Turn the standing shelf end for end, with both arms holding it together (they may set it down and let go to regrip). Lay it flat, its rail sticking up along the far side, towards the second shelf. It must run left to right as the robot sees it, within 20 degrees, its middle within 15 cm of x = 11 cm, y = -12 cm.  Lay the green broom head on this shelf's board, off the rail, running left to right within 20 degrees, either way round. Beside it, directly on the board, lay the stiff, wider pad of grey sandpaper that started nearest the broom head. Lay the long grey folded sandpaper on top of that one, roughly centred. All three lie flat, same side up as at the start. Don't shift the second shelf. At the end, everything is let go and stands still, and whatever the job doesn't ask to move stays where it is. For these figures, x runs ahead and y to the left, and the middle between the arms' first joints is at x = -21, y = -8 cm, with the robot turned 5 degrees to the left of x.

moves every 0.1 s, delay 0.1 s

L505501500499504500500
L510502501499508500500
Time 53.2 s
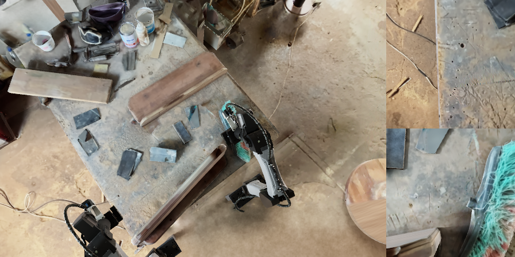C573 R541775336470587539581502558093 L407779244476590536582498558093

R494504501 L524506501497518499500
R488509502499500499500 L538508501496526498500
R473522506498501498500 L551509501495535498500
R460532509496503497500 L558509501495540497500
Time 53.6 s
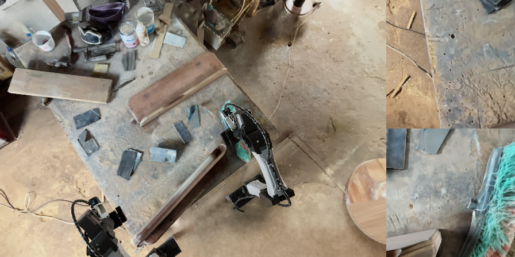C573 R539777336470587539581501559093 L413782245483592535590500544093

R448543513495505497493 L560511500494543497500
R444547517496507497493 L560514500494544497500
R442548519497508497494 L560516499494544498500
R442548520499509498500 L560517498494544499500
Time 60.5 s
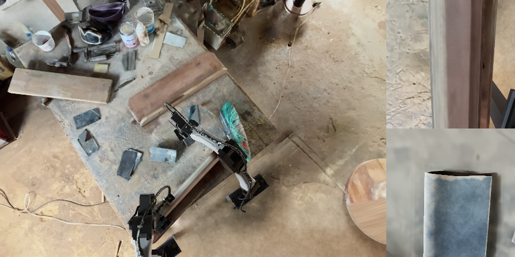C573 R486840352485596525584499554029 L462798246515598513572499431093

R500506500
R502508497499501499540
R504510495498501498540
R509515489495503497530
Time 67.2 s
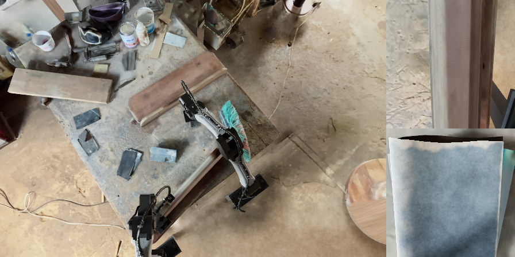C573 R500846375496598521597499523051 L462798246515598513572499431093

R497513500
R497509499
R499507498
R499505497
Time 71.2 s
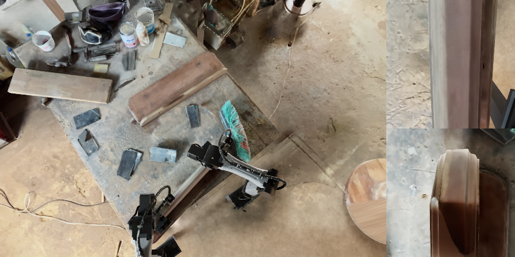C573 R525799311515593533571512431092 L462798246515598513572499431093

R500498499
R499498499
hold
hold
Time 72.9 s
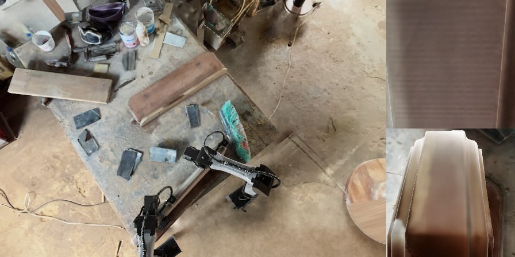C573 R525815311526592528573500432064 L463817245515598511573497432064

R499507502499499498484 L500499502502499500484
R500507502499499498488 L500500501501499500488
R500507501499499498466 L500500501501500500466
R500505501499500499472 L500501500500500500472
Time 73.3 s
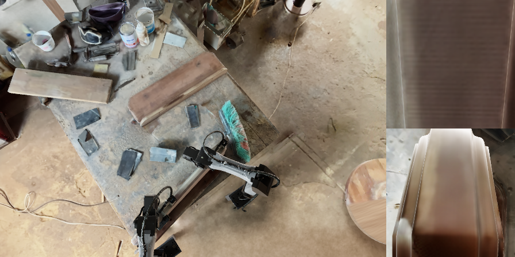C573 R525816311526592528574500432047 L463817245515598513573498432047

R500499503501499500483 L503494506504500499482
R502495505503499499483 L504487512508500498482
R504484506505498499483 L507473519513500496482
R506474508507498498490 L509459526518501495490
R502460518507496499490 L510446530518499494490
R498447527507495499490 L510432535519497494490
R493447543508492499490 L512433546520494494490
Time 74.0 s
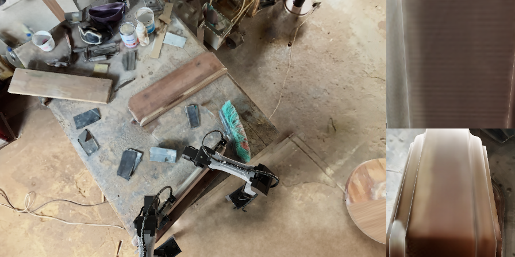C573 R525816311527592527574499433037 L463816245515598513574498433037

R490455554509490500490 L514441554521492494490
R488467562509488500490 L519453560520490493490
R484473567509486500490 L522458562520488493490
R481472572511484502490 L525457564521486493490
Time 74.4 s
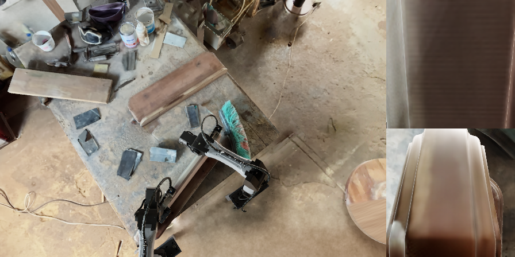C573 R519808326524592529581497441037 L465808254514598514581498441037

R478467574513483504490 L527454566522484494490
R477464575514482505490 L533451568523483494490
R476462576514480505490 L538449568523481493490
R474461573515478505490 L546449564522478492490
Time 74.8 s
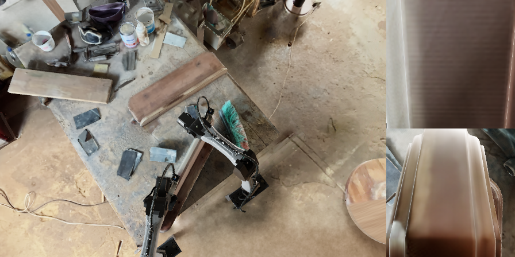C573 R513809347520592533590497456037 L472809266511598516590497456037

R473460570515476505490 L552448561522476491490
R472459558515475506490 L556448553522475491490
R470457549515474506490 L559447546522474491490
R468456532515474507490 L558447533521473491490
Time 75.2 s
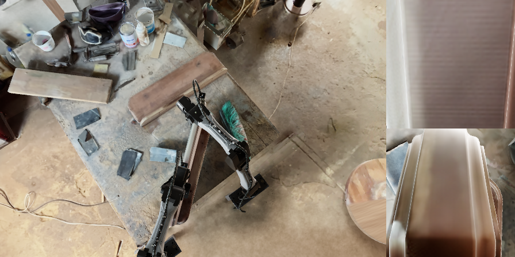C573 R508809363512593536597497475037 L484809276507598518597497475037

R466455520515474508490 L557447523520473491490
R460455499514474509490 L551449508518473491490
R453456485514474510490 L545450497517472492490
R448456469513475512490 L534453485516474493490
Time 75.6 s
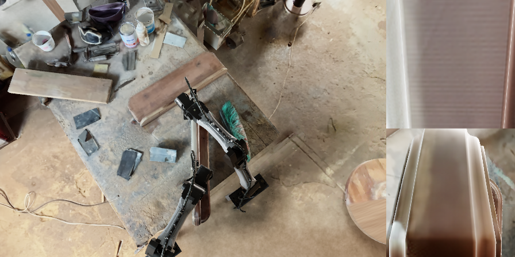C573 R502809368504593537600495502037 L502809277504598519600496501037

R447452459513478514490 L526454477516476495490
R454443461515483516490 L516455478517481497490
R459445462514487516490 L508456478517485497490
R465447469514492516490 L501461482517490497490
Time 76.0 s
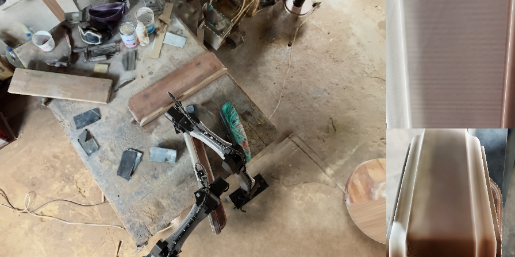C573 R487814352494594533595495531037 L514810265499599517595496531037

R469450474514494516490 L497465485517493498490
R476458485513498517490 L495473493517496498490
R481467494513500516490 L496480500517498498490
R485473503512501515490 L496482507516500497490
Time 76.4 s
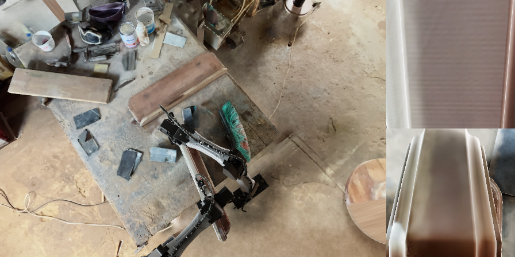C573 R481815341489593534592496540037 L516813257495598518592497539037

R485479506510501514490 L497483511515500496490
R487486505506501511490 L495483509511500498490
R489493503503501509490 L493485507508501500490
R491500499499500507490 L490493503504501502490
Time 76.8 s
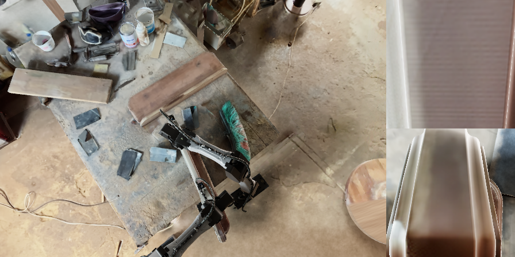C573 R481816340488592538592496540037 L516817256496598520592496539037

R493508496497500505490 L489500499501501504490
R495513494495500503490 L488505497499501505490
R497518492493500502490 L488509495498501506490
R498517492493500501490 L488509496498501506490
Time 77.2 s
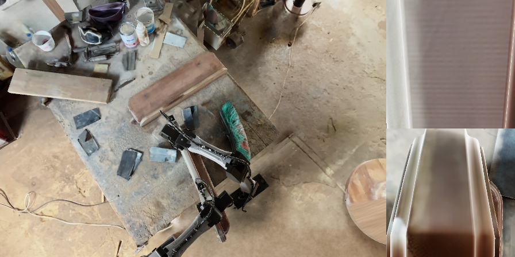C573 R480816340487591540592495540037 L516817256496598521592495539037

R498517492493500501490 L489509496498501506490
R498517493493500501490 L489509496497501506490
R498517493492500501490 L489509496497501506490
R498516492492500501490 L489509496497501506490
R498516492492500501490 L489509496497501506490
R498516493492500501490 L489509496497501506490
R498517492492500501490 L489509496497501506490
R498516493492500501525 L489509496497501506524
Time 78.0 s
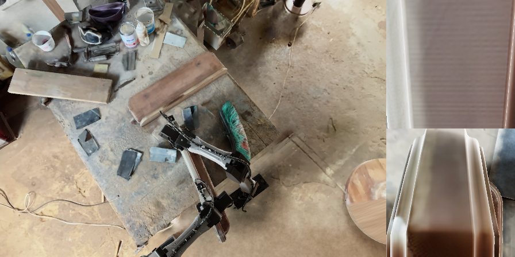C573 R480816340487591540592495540037 L515817256497598521592494539037

R498516493492500501525 L489508496497501506524
R498514493493500502537 L490507497497501506536
R500500500500500500520 L500500500500500500519
R500500500500500500510 L500500500500500500510
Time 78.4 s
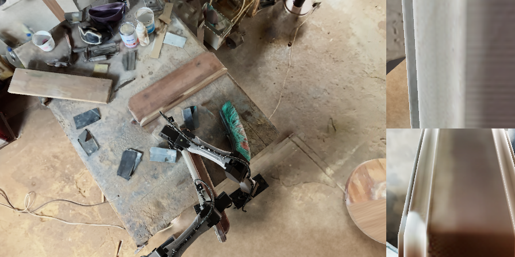C573 R479818338486592536591498541074 L514819254494598519592498539073

R502500501
R502500501
R503503501499502499500 L499500503501500501500
R504506501498503500500 L498501504501500503500
R504494501498503500500 L498492504
R504482501498503500500 L498483504
R504455501498502500512 L499460505503500501510
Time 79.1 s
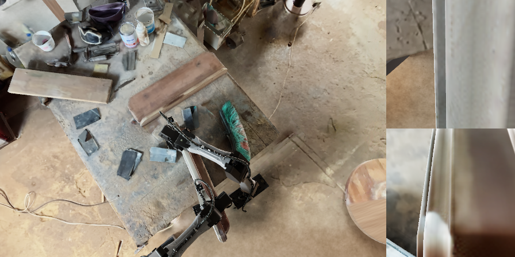C573 R480818338486593535591498541079 L513818254493598518592500539079

R500428501500502502512 L499442505504500500510
R523431490499501503509 L481441506504500501509
R553452477496501500500 L462450507503500503505
R580480463493501496500 L438473509503500506500
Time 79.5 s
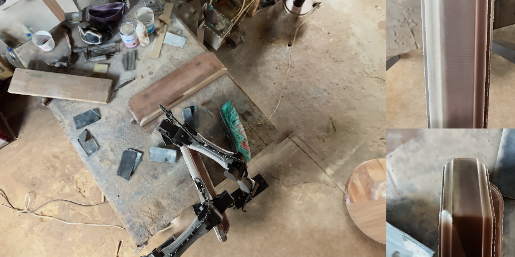C573 R481802339485592536592499540092 L514802256497598522592494539091

R582481460494501500500 L426482514506500506500
R570479452497500505500 L426488523510502505500
R559480446497499507500 L433492534512503505500
R547486437496499506500 L446495551514504505500
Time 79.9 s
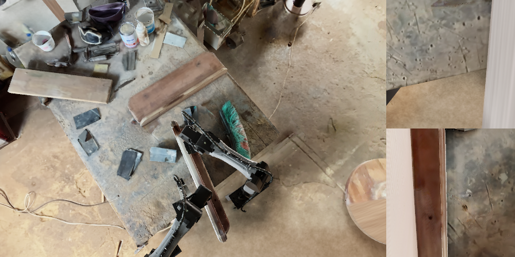C573 R506801327493595529592495538093 L494799259492597521591498542092

R538490429495499505500 L455496563515505505500
R531493421494500505500 L467495573516505505500
R530494419493502504500 L475496580516505506500
R523494418493505504500 L489494586516505506500
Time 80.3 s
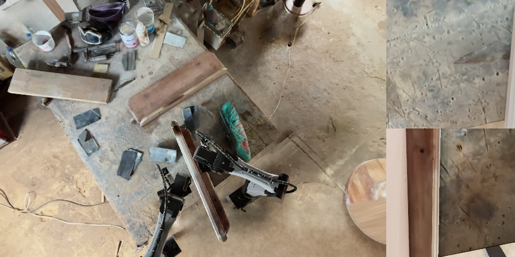C573 R521799302490596524590499543093 L476800275489595530591497542092

R517495418493507503500 L497490589518504505500
R505497419493509502500 L509487587518502505500
R496498423494512501500 L517488584517501505500
R486497431494514501500 L522489574515500504500
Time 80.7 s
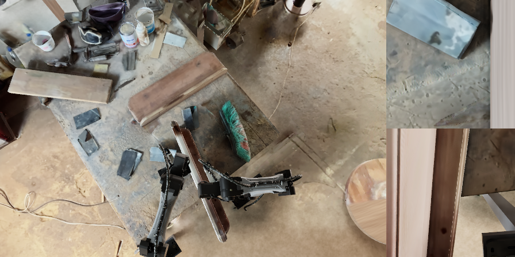C573 R524799277487598518587502549093 L476801297488591539592496539092

R477494436495514503500 L524490564513499504500
R481491452495513505500 L521490546510499503500
R486490464495510505500 L514490533507498503500
R494490481495508505500 L504493517504498503500
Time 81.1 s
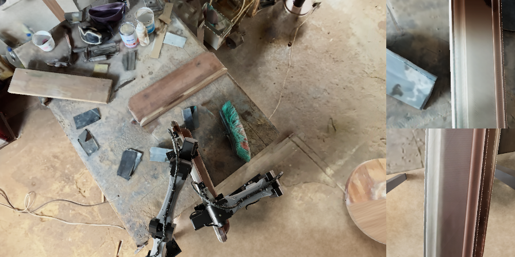C573 R517801254491598516590500544093 L484800319486586549593494536092

R497489490496506504500 L498494509503497502500
R499490495497504503500 L497496504503497502500
R500490496497503503500 L498496505503497501500
R501491496497502503500 L498495506504497501500
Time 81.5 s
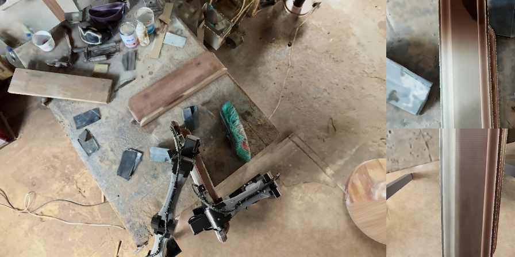C573 R516801251491598516592502540093 L485800321485586550593495536092

R501491497497501503500 L498495506504498501500
R501492497498500502500 L499496506504498501500
R501493499 L500496505503499500500
R502495500 L501497504
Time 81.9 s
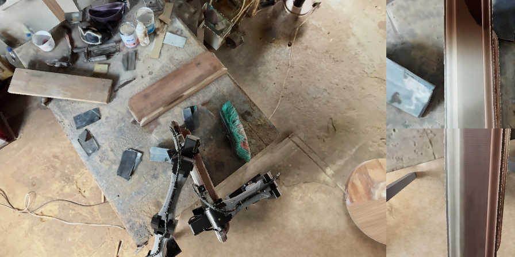C573 R515799250489598514592504538093 L484800321483585550592496538092

R503497501 L502498503
R502498501 L502498502
L501498502
hold
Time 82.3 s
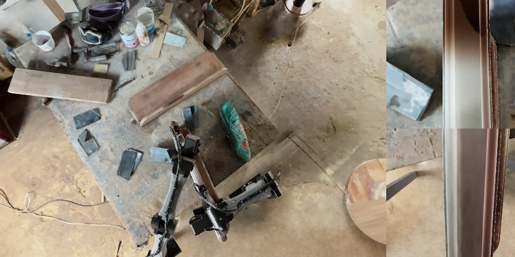C573 R516798250489598514592505538093 L485799322483584552592495538092

hold
L500502500
L500503500
hold
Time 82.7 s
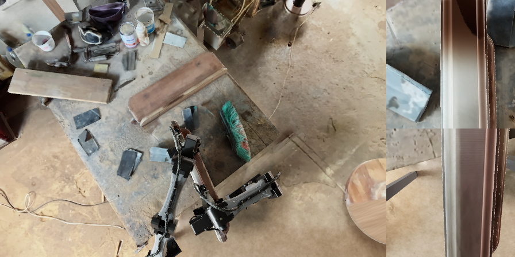C573 R516798250489598514592505538093 L485799322483584552592494538092

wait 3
R501506501 L502506500499500501500
R502512502501500499500 L503511500498500501500
R505525505503500497493 L506525500496500503492
R507537507505500495493 L508536500494499504492
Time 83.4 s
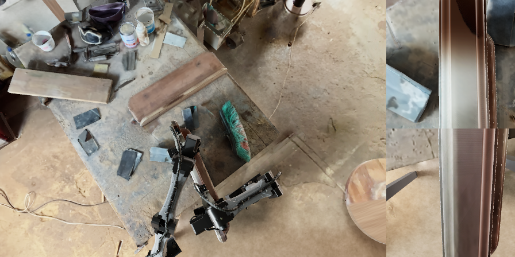C573 R517800251490598514592504538091 L485800323483584552592495538091

R504542506504500496481 L506543500494499504481
R499541503502500499485 L503543500496499503485
R495531501501500502486 L499531500499499502487
R494522500500500503494 L499517502502498500494
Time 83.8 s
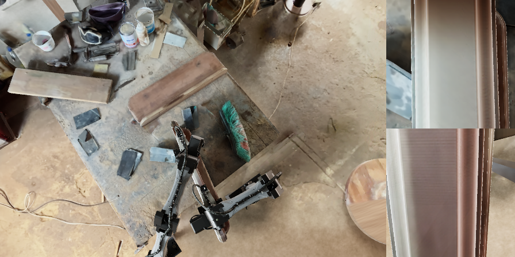C573 R520811252497598518592496538072 L487812322481587546593501538071

R493512500500500504500 L499500504504498500500
R495506501
R497504502501500502492 L498501499501499500493
R499504503501500501492 L498502498500499501493
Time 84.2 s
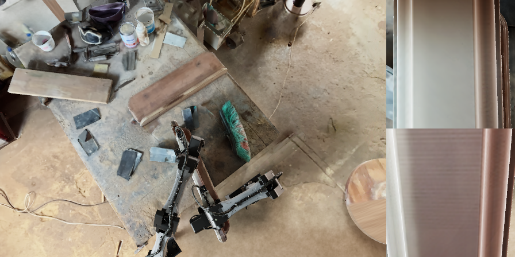C573 R518815252495598517592499539064 L488816323481586547592500538063

R500504503502500500484 L497502497500499501485
R500504504502500500488 L497502496499499501488
R500503504502500500466 L497502496499499501466
R500503503501500500472 L500503496498501500471
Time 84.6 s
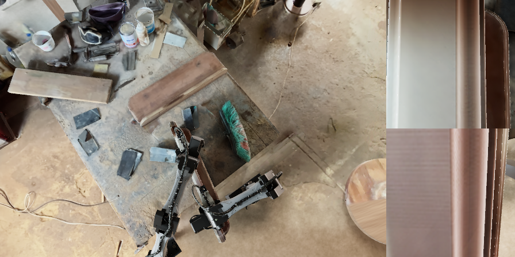C573 R518816252494598517592499539042 L487815324479585548592499540043

R500499504501500501482 L501491501502502500482
R498497504502500502481 L501481506506501499482
R497493504502500504481 L501463514513500498482
R495489505502500505490 L501446522520500497490
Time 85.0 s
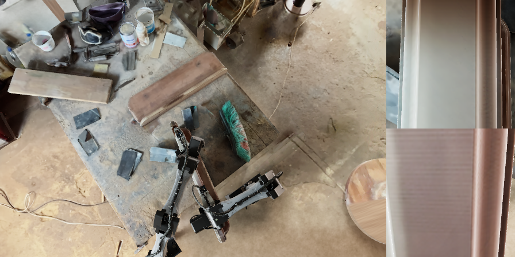C573 R518816252494598516592499539038 L487815323479585548591499541038

R493482507502500507490 L502428528525499497490
R492475508503500508490 L502411533530498496490
R492456508503499508490 L497394529530498496490
R492438508503498508490 L492377524530497496490
R485433507502495508490 L474375517531493496490
R479440508502490509490 L457381511531489496490
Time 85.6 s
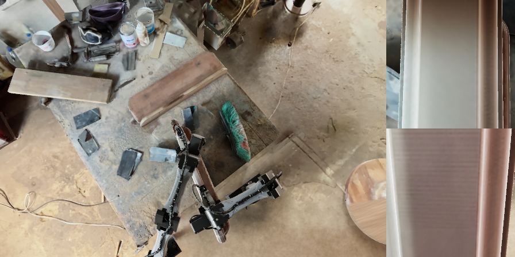C573 R518809252494598517592499538038 L487809324480585548592500539037

R471459509503485509490 L439401507530483497490
R466468509503482509490 L426410504529480498490
R464472511504480509490 L420411501531477499490
R463473513504479509490 L419408501533476500490
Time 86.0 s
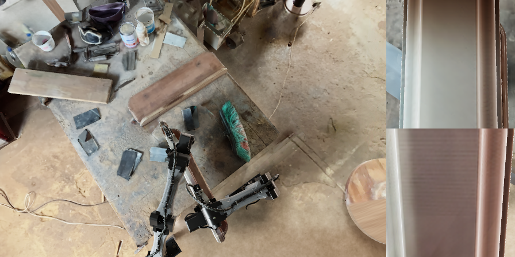C573 R511802253491598515588501548038 L473806321476587542588501548037

R465474518505478509490 L420406502535476501490
R466474521506478509490 L420406502536475502490
R465473524506476509490 L420406499536474504490
R464472525506475509490 L419407497535473505490
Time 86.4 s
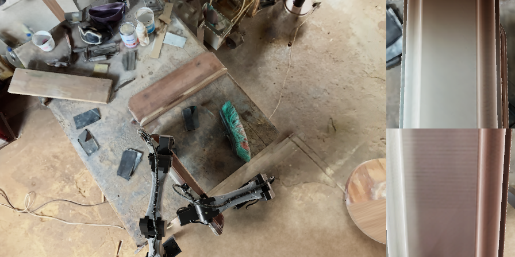C573 R504802256489598515578500563038 L454807317470588537578500563037

R463470530507474510490 L419408494534471507490
R464470534507473510490 L419409491534470508490
R466469537508472510490 L425410488534469509490
R468468540509471510490 L429411485533468510490
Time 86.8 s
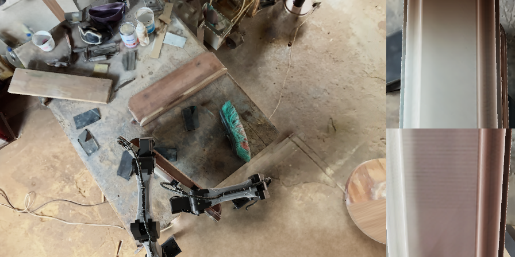C573 R495802266487598514559496581038 L432807311463588530558497581037

R470467542511471511490 L437411484533468511490
R472466545512471511490 L443411482533468512490
R476465546513471511490 L452413480532467513490
R477464547514471512490 L458414478532467514490
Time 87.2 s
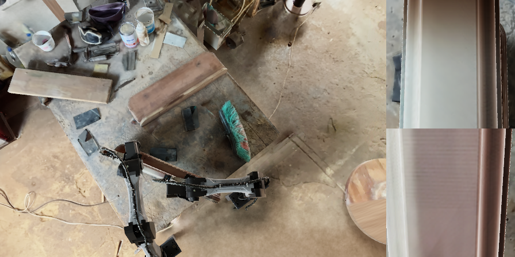C573 R491802278486598515535491593038 L418808305458588523535492593037

R479464549515471513490 L467415476531467515490
R481463549517471514490 L473417473531466516490
R483462550518471516490 L482419472530466517490
R485461550520472518490 L490421471530467517490
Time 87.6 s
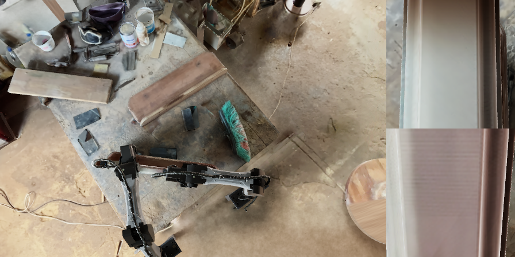C573 R491802289487598515512486598038 L414808298455587517512487598037

R489457550521472520490 L502424470529468517490
R492452550523472521490 L511427470529468516490
R492451547523474523490 L516432472529471516490
R489452545523475524490 L517438473528473516490
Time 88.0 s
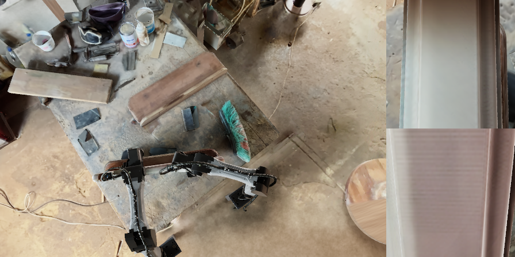C573 R495804301484597517486481597038 L417807290448585508486482597037

R481462538522479525490 L510450479526478517490
R474471532520483526490 L503459484524482517490
R466476526518488527490 L491463492522487518490
R461475524516492527490 L484463499521491518490
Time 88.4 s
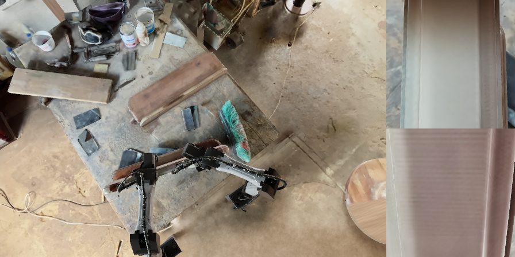C573 R503810309480596518467476591038 L429812282446584502467477591037

R457470523516495527490 L479459505521493518490
R457467523516496527490 L479460509521495517490
R463469518513497523490 L482465508517496514490
R468476515510497519490 L484470507513497512490
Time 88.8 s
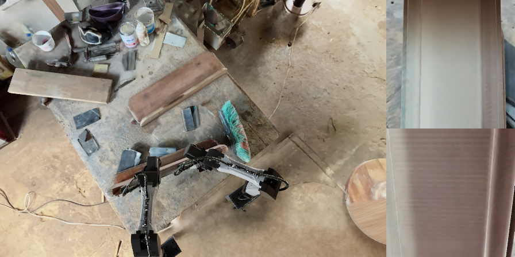C573 R503815309478596519464474590038 L430816280444583502465474590037

R472482513508497515490 L486476505510497510490
R477489510506497512490 L489482503507497508490
R482496507504497509490 L491489501505498506490
R486502504502497506490 L493495499502498504490
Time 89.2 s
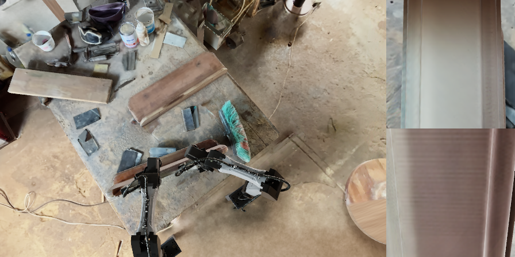C573 R503815309476595520464473589038 L430816279443582504465472589037

R489507503500498504490 L495499498501498503490
R492511501499498501490 L497503497499498501490
R492511501 L496503497
R492511501 L496503497
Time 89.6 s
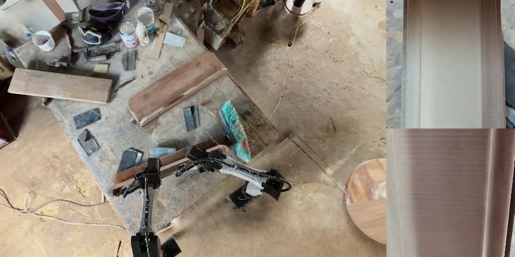C573 R503815309475595520464472589038 L431816279443582504465471589037

R492511501 L496503497
R492511501 L496503497
R492510501 L496503497
R492510502 L496503497
R492511502 L496503497
R492511501 L496503497
R491511501 L496503497499498501529
R492511501 L496502497499498501529
R492510502 L500496497498500501535
R492511502 L504490498497501501516
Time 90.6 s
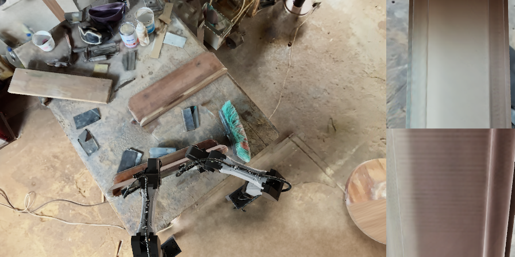C573 R503815309475595520464472589038 L430817279443582504465471589068

R493511498502498502490 L514476498495505501510
R494511494505498503490 L524461497493508501500
R495510493512499507490 L532451496491511501500
R494508493517500509490 L533450491488512502500
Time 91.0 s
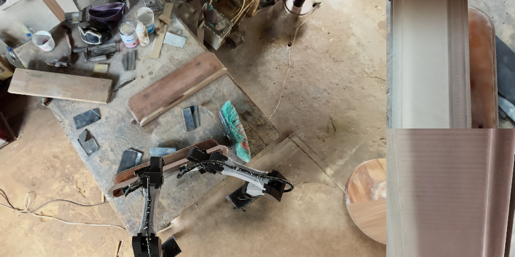C573 R503815308473594522465469588038 L433812280443582505467471590081

R491504495521501512490 L514468479487513501500
R488500499522503513490 L495482474490515501500
R485496501524504515490 L482492466489517500500
R483491503525505517490 L477488469493520499500
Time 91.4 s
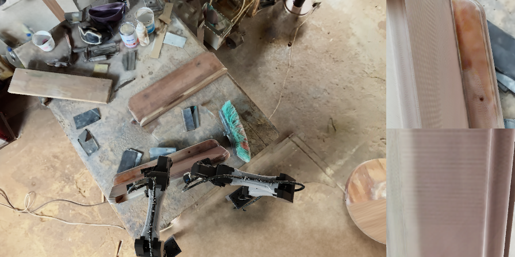C573 R506817302466587536467453582038 L441802279443582507479477595081

R481488503527506520490 L479485477497522498500
R479483503528507523490 L482488480497524497500
R479481501529508525490 L484491483497525496500
R500500500500500500490 L500500500500500500500
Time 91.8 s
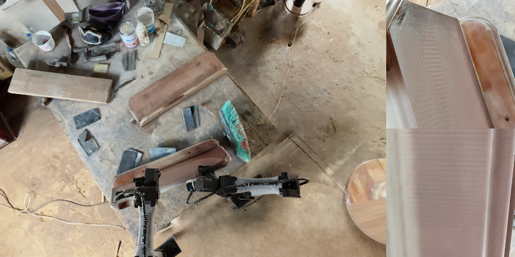C573 R508820297461576552470436571038 L431800268445582511495484599081

R500500500500500500490 L500500500500500500500
R495493508493499498490 L504501503
R497496504497499499490 L499496497
R497496503 L499492496
